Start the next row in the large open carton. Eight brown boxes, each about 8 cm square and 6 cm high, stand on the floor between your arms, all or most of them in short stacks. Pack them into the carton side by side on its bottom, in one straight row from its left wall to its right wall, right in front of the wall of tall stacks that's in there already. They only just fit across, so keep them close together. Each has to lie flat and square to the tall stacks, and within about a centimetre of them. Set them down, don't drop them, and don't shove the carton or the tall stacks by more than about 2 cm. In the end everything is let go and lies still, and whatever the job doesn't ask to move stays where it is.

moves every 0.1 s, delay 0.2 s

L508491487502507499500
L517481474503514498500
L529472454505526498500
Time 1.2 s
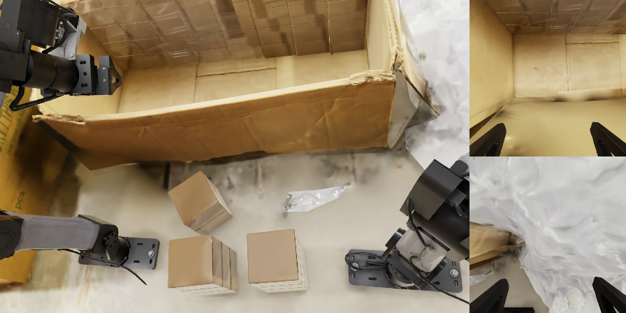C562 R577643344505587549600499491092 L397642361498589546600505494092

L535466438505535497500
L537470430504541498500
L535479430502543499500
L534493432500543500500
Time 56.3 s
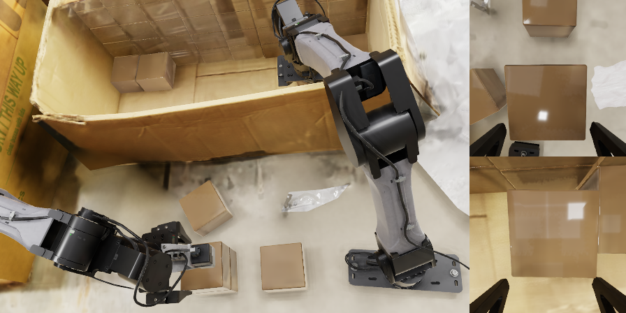C562 R496705388504593535600498491091 L433686277532595505506503400092

R501495494
R501495494
R501495494
R501495494
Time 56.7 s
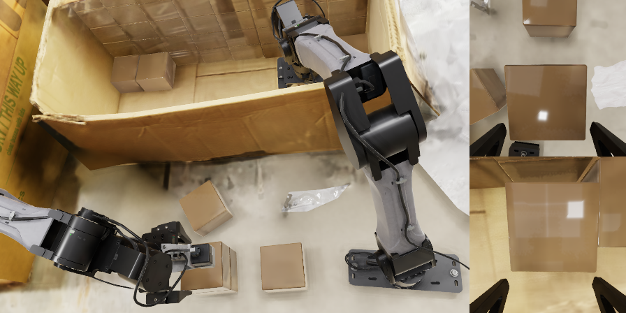C562 R496705387505594535600498491091 L433686277532595505506503400092

R500496496
R500498497
hold
hold
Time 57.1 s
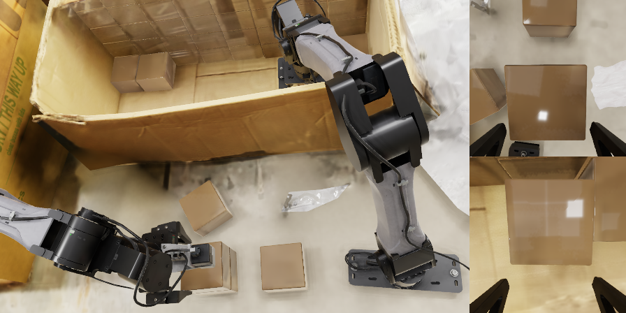C562 R496704385505594534600498491091 L433686277532595505506503400092

hold
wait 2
R499505501501499500460 L500502500
R500510502501499500460 L500504500
R499515503501499500470 L500506500
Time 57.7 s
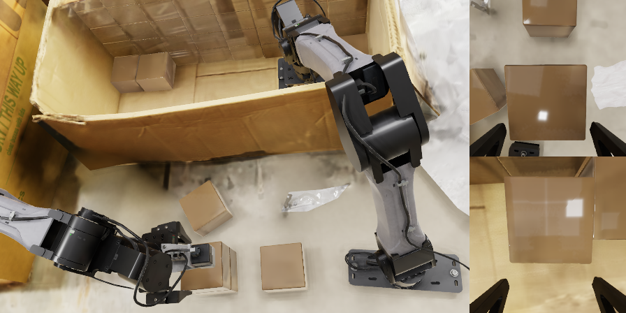C562 R496704385505594533600498491082 L433686277532595505506503400092

R498516508502500500490 L500509500
R497516510503500501495 L499512501
R497518510 L498515501
R498517513503499500500 L497517501
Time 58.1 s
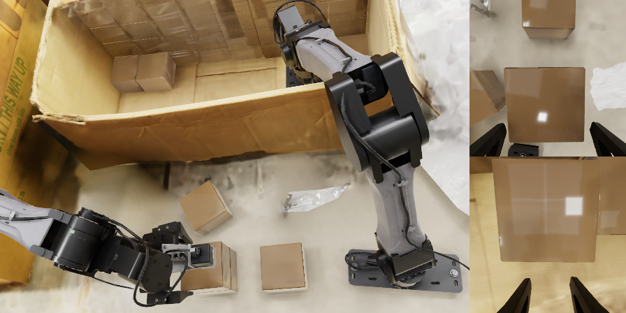C562 R497707384505594532600497491043 L434686276533594504506503400092

R498514518504499500500 L497517501
R499514523505499500500 L497517501
R500515526505500499500 L498516501
R501514527505500499500 L498514500
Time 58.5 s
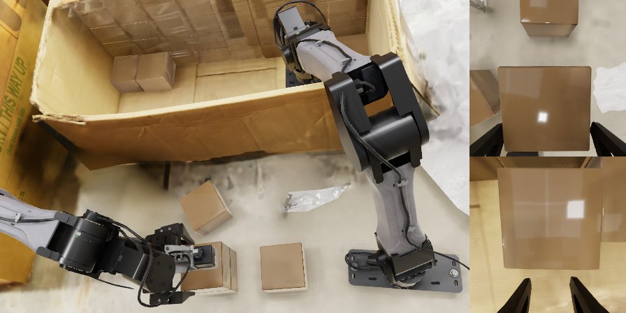C562 R496707385504593536600499491043 L433689277533594505506503400092

R501511528506499499500 L498512500
R501507528507499499500 L498510501
R502505527506500498500 L498509501
R503506523505500498500 L497508501
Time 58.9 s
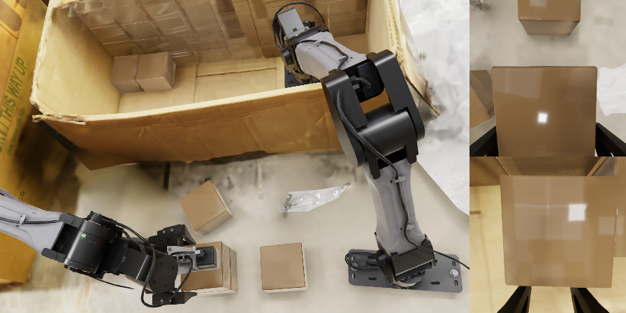C562 R495710388503593538600499492043 L433691277533594504506503400092

R504507521504501498500 L496508501
R505508518503501498500 L496508501
R505508517503501498500 L496508501
R505508517503501498500 L496506501
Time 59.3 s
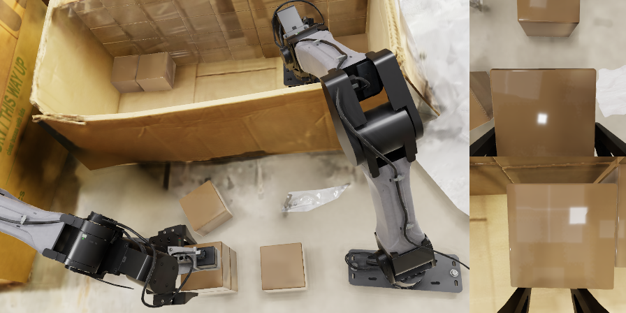C562 R494709390503592540600500493043 L434692276534594504506502400092

R505508517503501498500 L498503501
R505507514503501498500
R504503510503501498500
R502499506
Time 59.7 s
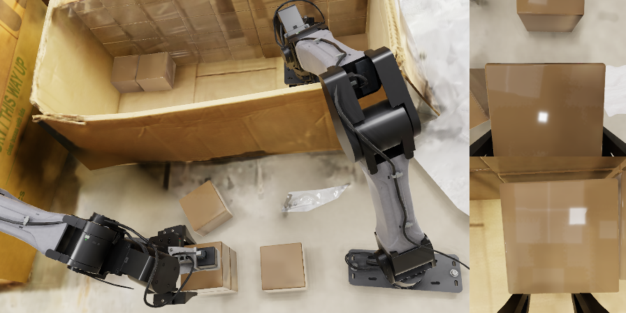C562 R495711392503592540600500493043 L433693277532595505506503400092

R501498503
hold
hold
hold
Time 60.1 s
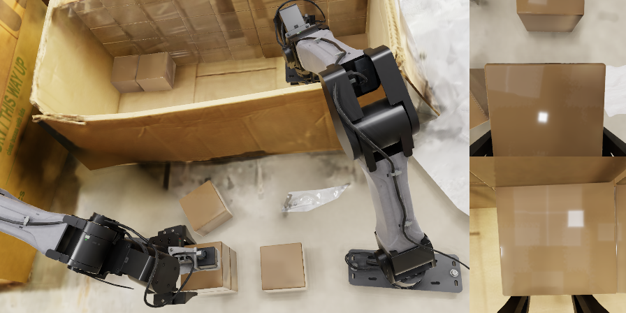C562 R496711394505590542600498492043 L433693277532595505506503400092

hold
R499483488497500500500 L500500500500499500473
R499466477495500500500 L500500500500499500473
R498442463494500500500 L500500500500499500485
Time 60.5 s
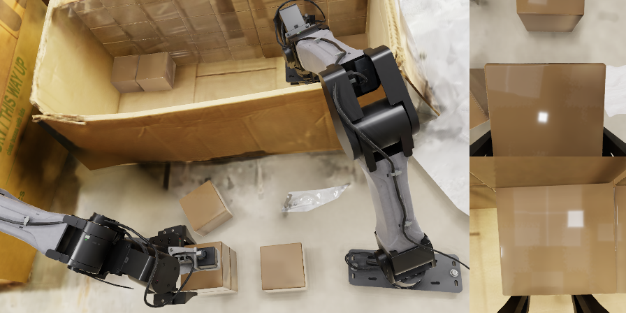C562 R496711394505590542600498492043 L433693277532595505506503400086

R499420452495500501500 L500500500500500500487
R496404447497500502540 L500500500500500500487
R496403443498501501540 L500500500500500500487
R500411441498502500530 L500479500
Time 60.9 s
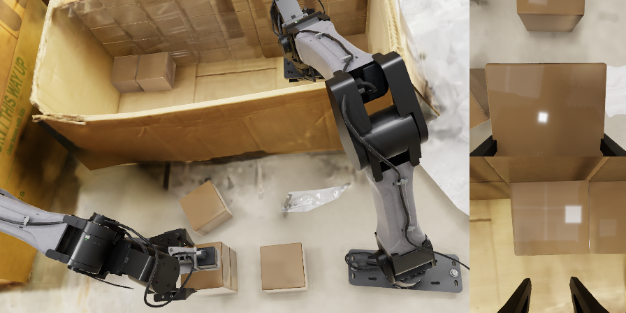C562 R496697388505592540600498493052 L433693277532595505506503400078

R503419438499502498510 L500458500
R505421440503502498506 L499430507500496498490
R506418442507502497500 L496413514500492496490
R505422436508496498500 L486415531501483495490
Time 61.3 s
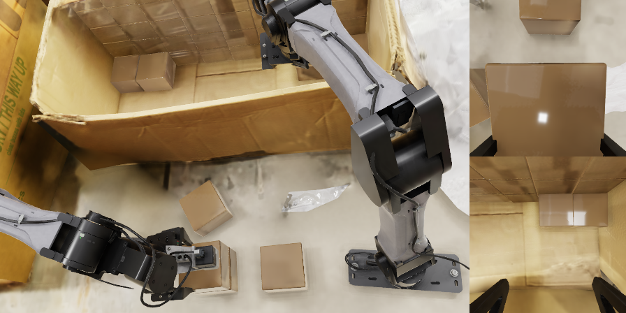C562 R492668377503589546600500494091 L434687276533594504506502400078

R505429429508491497500 L477422547502475496490
R504452414502479496500 L471427558504469495490
R503471406497470495500 L470427560505467495490
R503489402491462493500 L470431564506465493490
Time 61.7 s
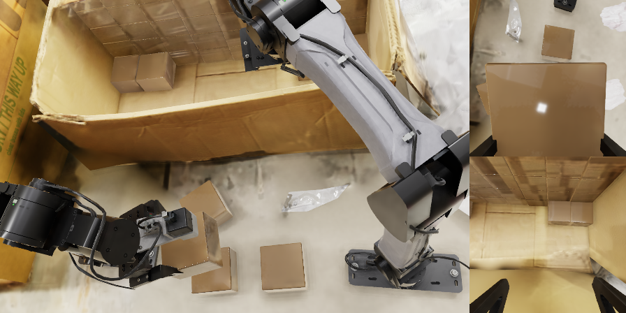C562 R488644361499583556600500503091 L436659284543590508523497403078

R500504400487457491500 L470436568507464493490
R496518401484453491500 L469453576508463497490
R495526401484451491500 L469463581509463500490
R497540405485451491500 L469478585508464504490
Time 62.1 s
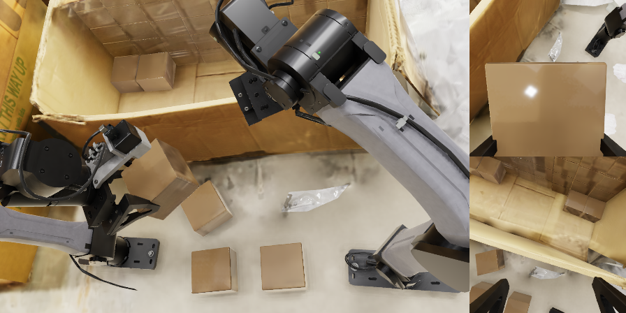C562 R486635335483583553592495538091 L431635304548583528558493419078

R498548408487451492500 L472487585507466506490
R499562419489454493500 L474493586505468506490
R496567431492457497500 L477493586505469504490
R493571441493460500500 L479500586504472502490
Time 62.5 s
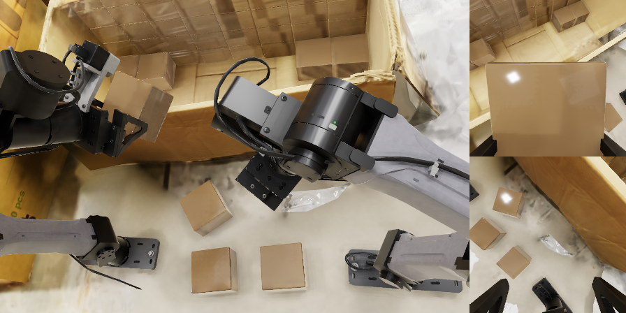C562 R483648308472591531562492578091 L423630333528583549588498453078

R489570444494460502500 L481508585502474501490
R487569450494464504500 L484530573498481502490
R487569454494467504500 L488547562494488501490
R488562466494476506500 L493562548492495500490
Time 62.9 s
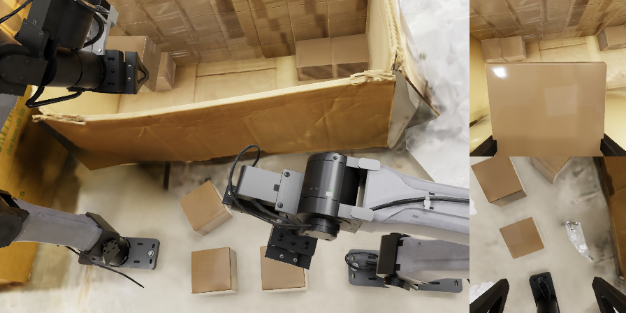C562 R484673291472595514524493597091 L416637360505586550599504484078

R489554474495483507500 L496572542490499498490
R489539482495490508500 L502574543492502498490
R491528486495494508500 L505572546495503497490
R492514488495496507500 L507560547499504496490
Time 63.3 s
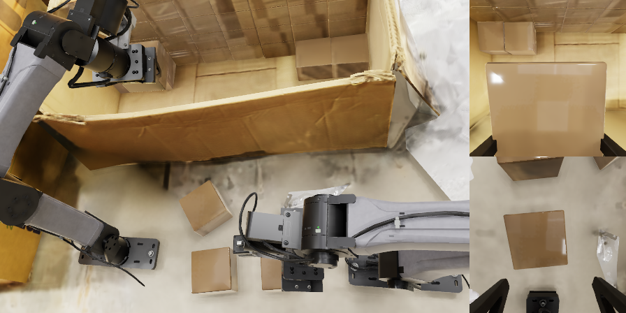C562 R483695283472596506502494600091 L412659373496593537600506495078

R496506488495496505500 L507550546501504496490
R499502488494497503500 L507534539503504496490
R503503488494497502500 L506524532504503497490
R505504488494497501500 L504513521504503498490
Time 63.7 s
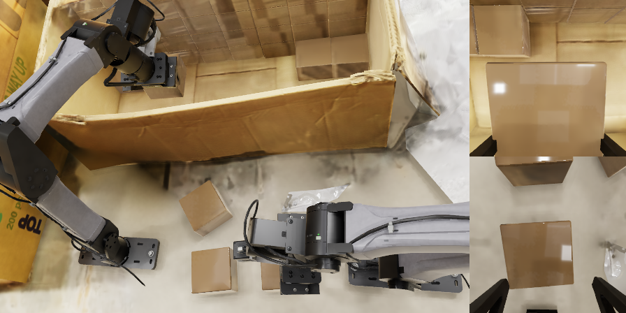C562 R480699283467594506501493600091 L412681384496595529600506495078

R506504488494497500500 L502505514503503499490
R505503490495497500500 L500502509502502499490
R503501493497498500500 L499502507
R503501496 L499503506
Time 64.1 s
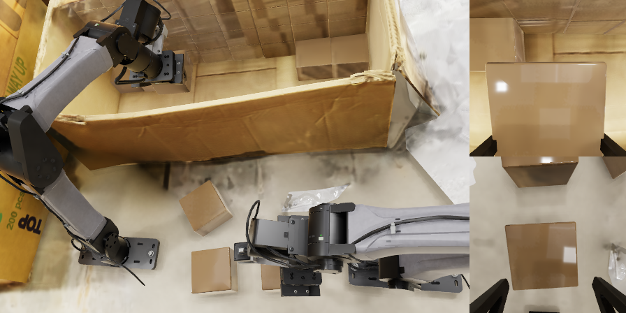C562 R480700281465594503499496600091 L414685389498595532600504493078

R502501498 L499503505
R502501500 L499503504
R502501500 L500502503
hold
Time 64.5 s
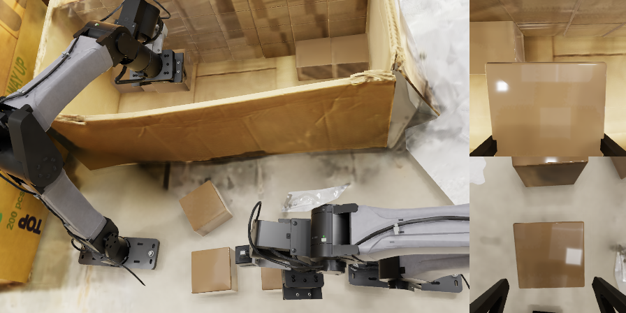C562 R480700280465594501498499600091 L414685390499594533600504493078

hold
hold
hold
hold
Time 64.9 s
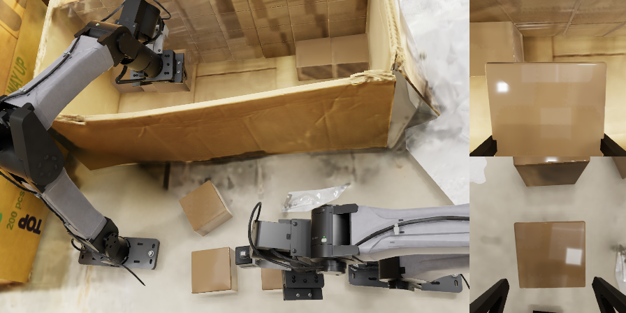C562 R480700280465594500497499600091 L414686391499595533600504492078

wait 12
R500504501500498500500 L497508505
R500507502500497500500 L495518510
R499509502500497500500 L495533515
R496507502500497501500 L498544516
R493504502500497503500 L500549513
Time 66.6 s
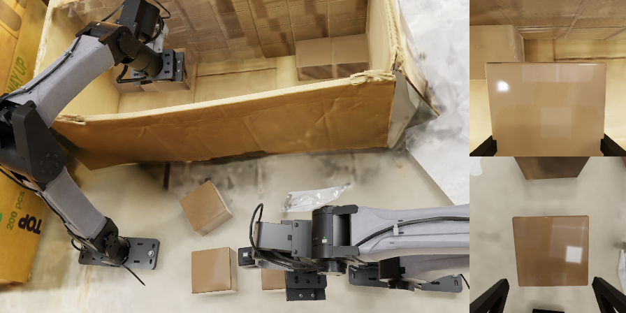C562 R482702279467594500497499600091 L413688393499594533600503493078

R492503501500498503500 L501548510
R492501500499498503500 L499536508
R492500500499498503500 L497526506
R492499500499498503500 L496518503
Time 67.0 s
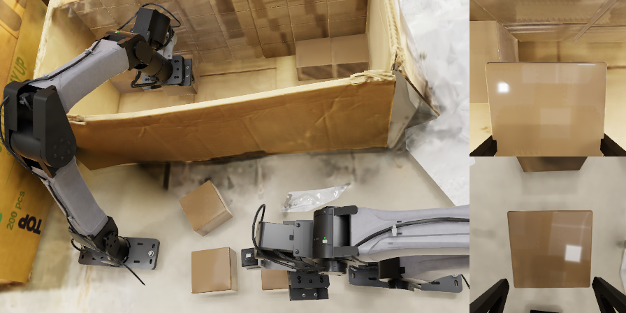C562 R483704280468595500496498600091 L413701398498595532600504493078

R492499500499498503500 L496516499
R492499500499498502500 L497515495
R494500499 L498514493
R496500499 L499512493497502501515
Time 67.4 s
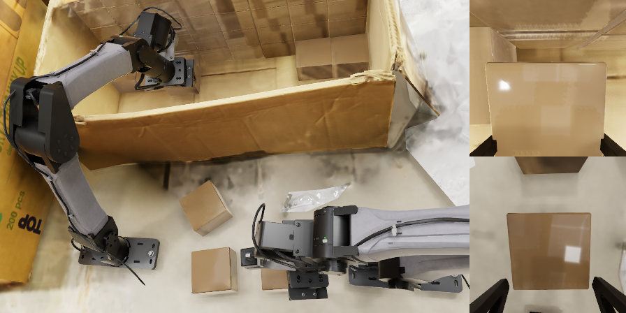C562 R482704280467594501495498600091 L412705401499594535600503493078

R497499499 L498511493497501501515
R498499499 L498511492497501501511
L498510492497501501500
L498510492497501501500
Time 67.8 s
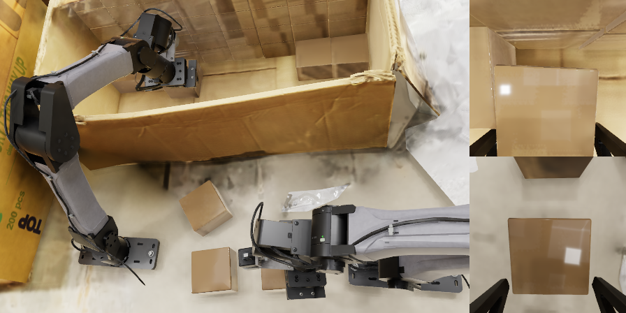C562 R481704280466594499494498600091 L412705401500594535600503493091

L498508493
L500505496
L500502498
L500494496
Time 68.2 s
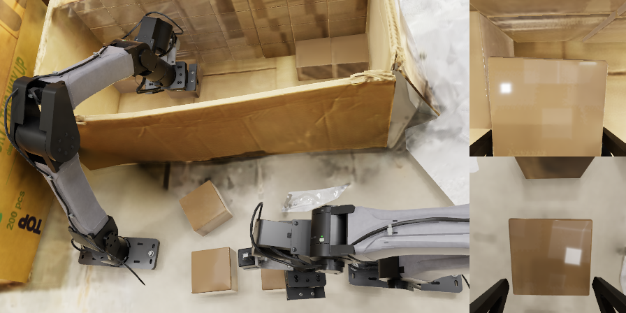C562 R481704280466594499494499600091 L411708399499594533600504492092

L500486492
L499481484
L499476477
L499473473
L500473474
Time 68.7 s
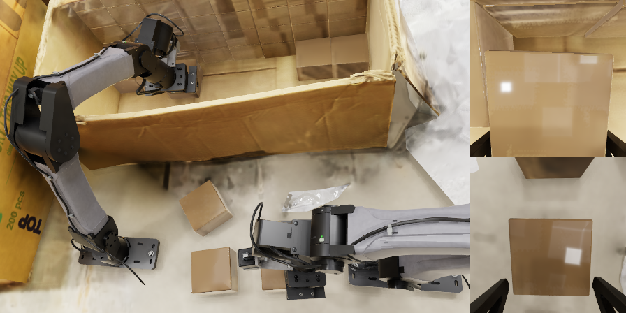C562 R481704280466594499494499600091 L411708398499595532600504492092

L501479480
L502485485
L503488490
L502488491
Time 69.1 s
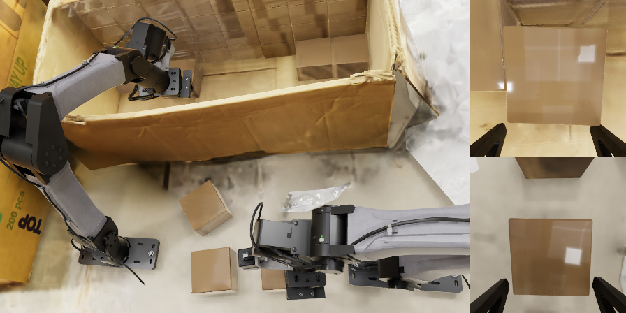C562 R481704280466594499494499600091 L410704393499594533600504492092

L502488491
L502488491
L502488492
L501491495
L500496497
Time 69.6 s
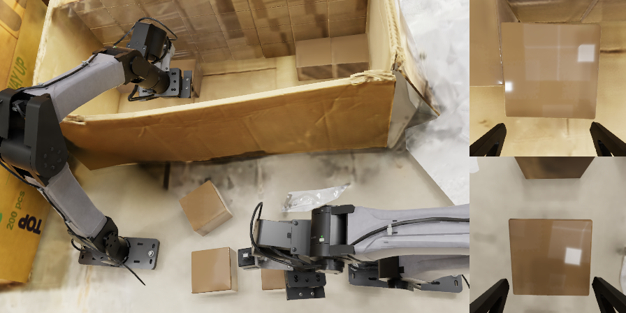C562 R481704280466594499494499600091 L410703391499595533600504492092

hold
hold
hold
hold
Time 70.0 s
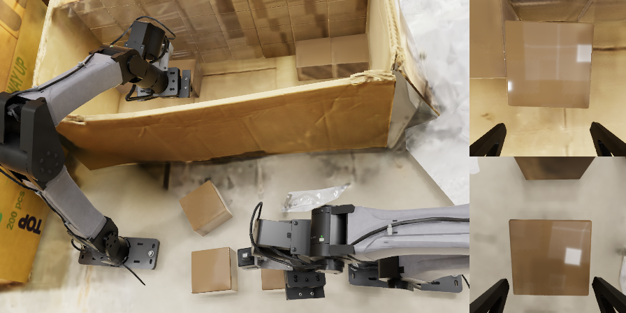C562 R481704280466594499494499600091 L410701390499595532600503493092

hold
R501502500 L500506501500500500460
R501504500 L500511502500500500460
R501507500 L500517502501500500470
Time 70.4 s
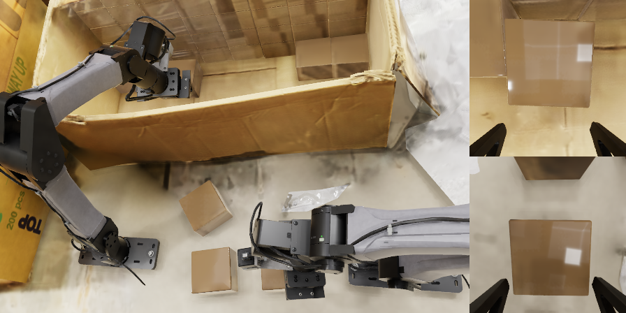C562 R481704280466594499494499600091 L410701390499595532600503493082

R501509500 L501520505501500500490
R501512500 L502519508502500499495
R501514500 L503518512503500499500
R502517500 L503516517504500499500
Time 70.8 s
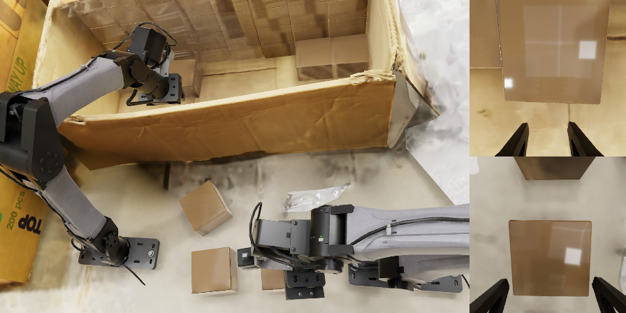C562 R480704280466594499494499600091 L410704388499595530600504492043

R503518500 L502514522505500499500
R502518500 L502511528506500499500
R502517500 L501508533508500499500
R502515500 L502504536509501499500
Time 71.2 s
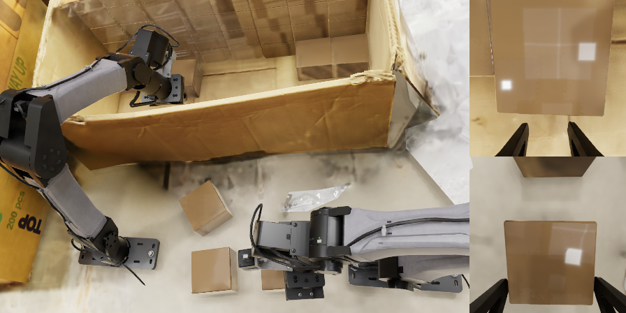C562 R480707280466594499494499600091 L410707390499595532600503492043

R502514500 L502500538510501499500
R502511500 L500497536509501499500
R503510500 L499498532508500500500
R503508500 L497499527507500500500
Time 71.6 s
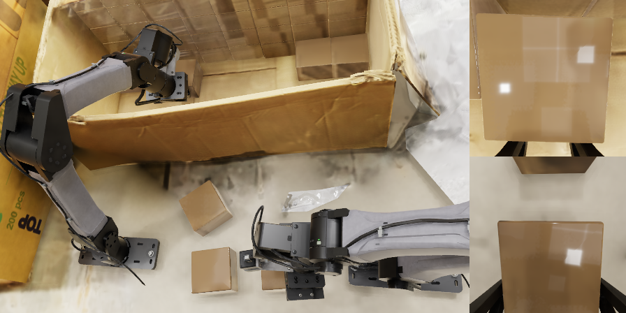C562 R480709280466594499494499600091 L412709394500594534600503492043

R504508500 L497500523506500500500
R504509500 L497500521506500500500
R504509500 L497500521506500501500
R504507500 L497501520505500501500
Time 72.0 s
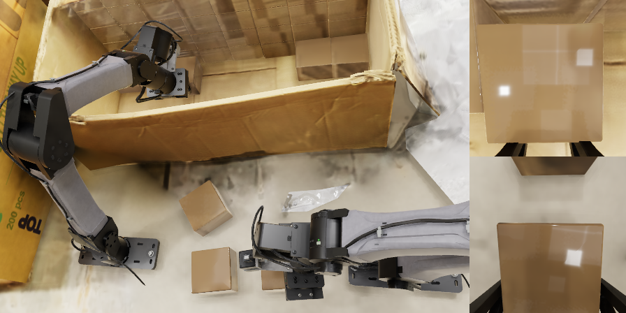C562 R480710280465594499494499600091 L412708396501593536600502492043

R502503500 L497501520505500501500
L497500517505500500500
L498499512504500500500
L499498507
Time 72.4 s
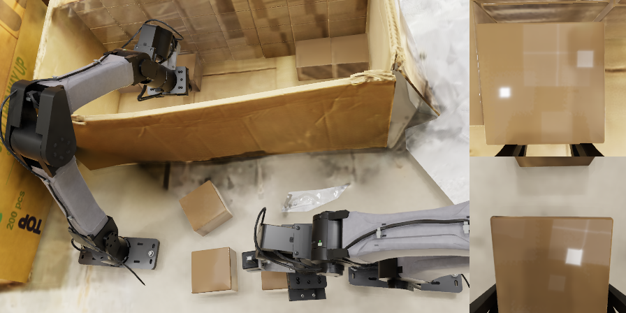C562 R481711280466594499494499600091 L412709399501593538600503492043

L500499503
hold
hold
hold
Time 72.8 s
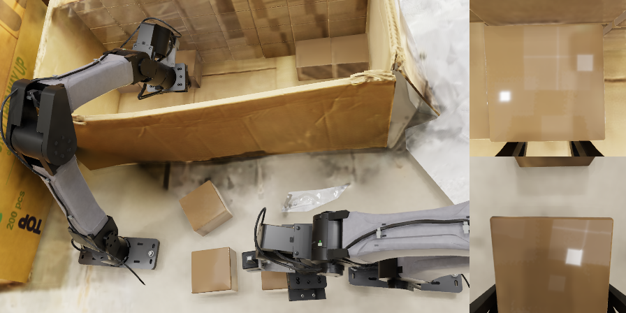C562 R481712280466594499494499600091 L411708401501591541600503492043

hold
R500500500500500501473 L500483489497500500500
R500500500500500501473 L499466478494500500500
R500499500500500501486 L498442464493500500500
R500499500500500500487 L498422451494500500500
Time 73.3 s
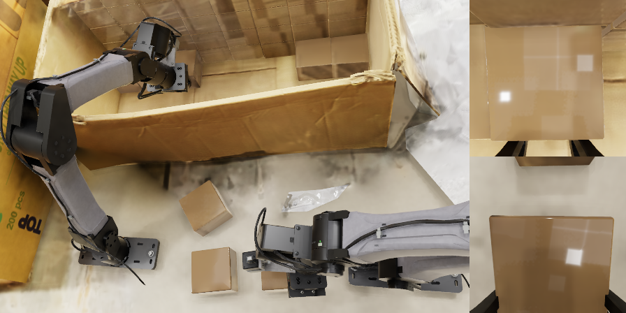C562 R481712280466594499494499600079 L411708401500591541600503492043

R499500500500500500487 L499410443495500500540
R499499500500500500487 L498410439495500500540
R499479500 L500418436496500501530
R499459500 L498425434497499502510
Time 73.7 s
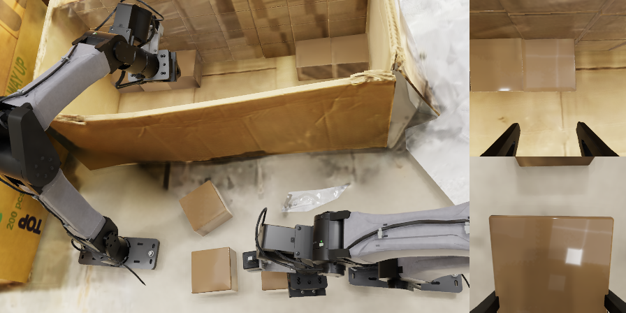C562 R481712280466594499494499600078 L410684395501591542600502492072

R498432505500504501490 L499426435501498502505
R498416509500507501490 L499424439505498501500
R504415519500515499490 L503429432506503501500
R511421527500522496490 L505437425505508502500
